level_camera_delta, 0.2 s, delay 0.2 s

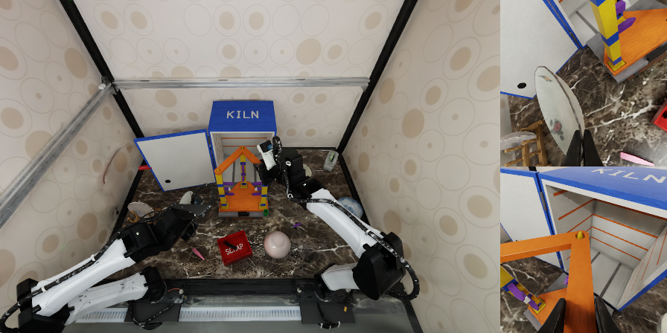R 33 603 517, -57 37 73, 79 0 61, 26. L -220 700 355, 10 65 75, 80 40 -45, 3. Camera 907, 0 77 64, 100 0 0

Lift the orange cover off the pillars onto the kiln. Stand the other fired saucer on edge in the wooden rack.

R500500500500500500495 L447515502496464479497
